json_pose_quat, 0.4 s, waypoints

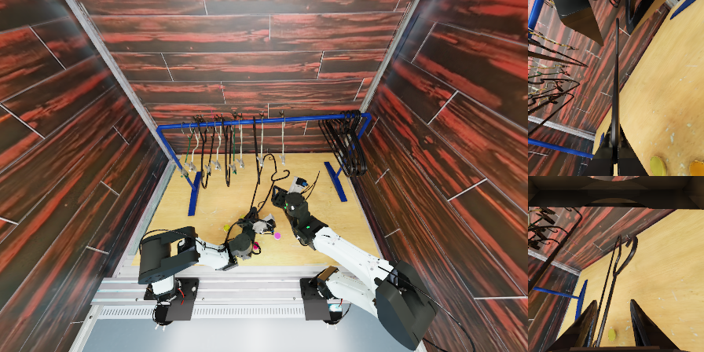R 342 -128 205, 91 28 -31, 2 -77 -63, 45. L 277 -18 148, 99 -17 -1, -9 -50 -86, 2. Camera -47 -63 796, 62 0 -79, -1 -100 0
{"right": {"position": [0.342, -0.128, 0.205], "rotation": [0.290, -0.791, 0.172, -0.511], "gripper": 0.045}, "left": {"position": [0.277, -0.018, 0.148], "rotation": [0.296, -0.584, 0.402, -0.640], "gripper": 0.002}}

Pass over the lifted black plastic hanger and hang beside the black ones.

{"right": {"position": [0.344, -0.130, 0.209], "rotation": [0.290, -0.783, 0.172, -0.523], "gripper": 0.046}, "left": {"position": [0.277, -0.014, 0.142], "rotation": [0.296, -0.587, 0.405, -0.635], "gripper": 0.000}}
